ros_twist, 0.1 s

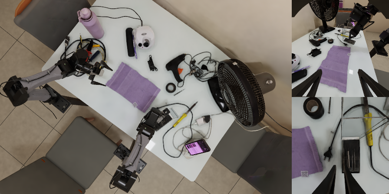R 309 -279 79, 38 -11 -92, -27 -96 0, 21. L 313 81 194, 24 -90 -37, -96 -27 2, 91. Camera 296 -205 1320, 6 4 -100, 62 -79 0

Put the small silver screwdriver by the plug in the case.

right_twist: {linear: {x: 0.257, y: 0.024, z: 0.047}, angular: {x: 0.01, y: 0.03, z: 0.04}}
right_gripper: {position: 0.022}
left_twist: {linear: {x: 0.000, y: 0.000, z: 0.000}, angular: {x: 0.00, y: 0.00, z: 0.00}}
left_gripper: {position: 0.092}
